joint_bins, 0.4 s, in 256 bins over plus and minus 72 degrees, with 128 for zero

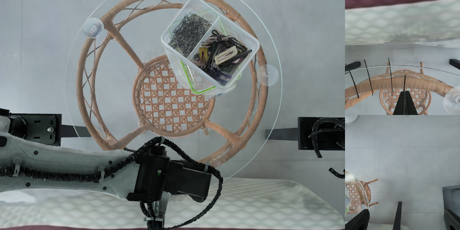R joints -12 76 98 -84 -6 -12, 271 -442 317, 48 0 -88, 1 -100 0, 94. L joints -101 114 76 -47 14 81, -114 36 27, -25 -4 -97, 4 100 -5, 1. Camera -9 4 704, 7 2 -100, 1 -100 -2

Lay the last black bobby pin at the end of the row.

128 128 128 128 128 128 255 128 128 128 128 128 128 0
